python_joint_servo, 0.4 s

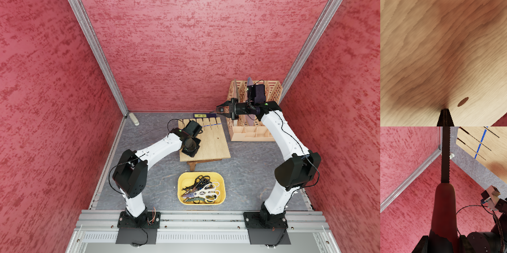R joints 12 104 108 -44 -48 99, 430 -83 341, 34 84 -43, -73 -5 -68, 29. L joints -38 102 81 -45 4 -96, 323 28 134, 27 -32 -91, 77 -49 40, 0. Camera -121 62 885, 63 0 -77, 0 -100 0
right.servo_j([0.209, 1.819, 1.889, -0.765, -0.846, 1.731])
right.gripper.move(0.029)
left.servo_j([-0.672, 1.779, 1.421, -0.787, 0.076, -1.673])
left.gripper.move(0.000)

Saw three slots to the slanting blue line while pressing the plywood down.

right.servo_j([0.207, 1.922, 2.024, -0.979, -0.881, 1.739])
right.gripper.move(0.000)
left.servo_j([-0.672, 1.798, 1.414, -0.790, 0.074, -1.683])
